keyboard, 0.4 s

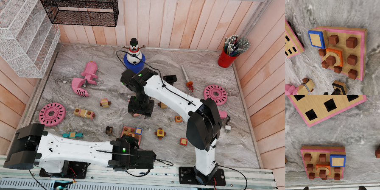R 1 730 318, -7 99 -14, 98 4 -20, 51. L -41 751 201, 6 83 56, -28 55 -79, 7. Camera 853, 2 86 50, 100 -2 0

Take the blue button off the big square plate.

R> a4 f13 s5 k1 x1 L> x1
